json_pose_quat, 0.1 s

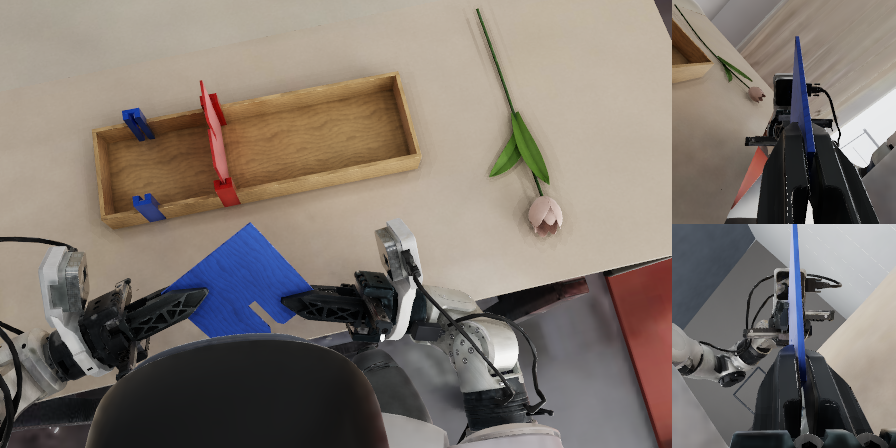R 167 -4 116, 16 93 32, 66 14 -73, 3. L 181 82 146, 30 -95 8, -66 -14 74, 3. Camera 70 -32 682, 28 -4 -96, -14 -99 0
{"right": {"position": [0.167, -0.004, 0.116], "rotation": [0.741, -0.563, -0.149, -0.334], "gripper": 0.003}, "left": {"position": [0.181, 0.082, 0.146], "rotation": [0.639, 0.662, -0.144, 0.365], "gripper": 0.003}}

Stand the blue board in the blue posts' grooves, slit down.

{"right": {"position": [0.168, -0.004, 0.116], "gripper": 0.020}, "left": {"position": [0.180, 0.082, 0.146], "rotation": [0.642, 0.660, -0.144, 0.364], "gripper": 0.000}}
